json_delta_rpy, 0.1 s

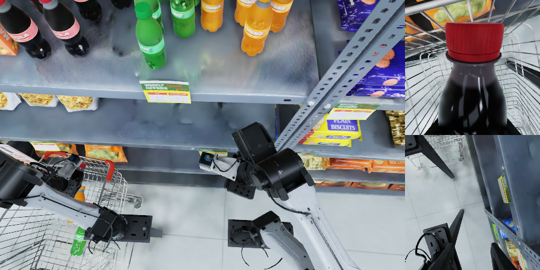R 132 -111 219, 12 32 -94, 96 -26 3, 43. L 158 472 -121, 23 -2 -97, -35 -93 -7, 52. Camera -29 -44 910, 37 2 -93, 4 -100 0

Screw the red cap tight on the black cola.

{"right": {"position": {"x": 0.4, "y": -0.9, "z": 1.1}, "rotation": {"roll": 0.2, "pitch": -0.2, "yaw": 0.1}}, "left": {"position": {"x": -9.1, "y": 2.4, "z": -25.8}, "rotation": {"roll": -0.4, "pitch": 1.1, "yaw": 1.6}, "grip": 0.42}}
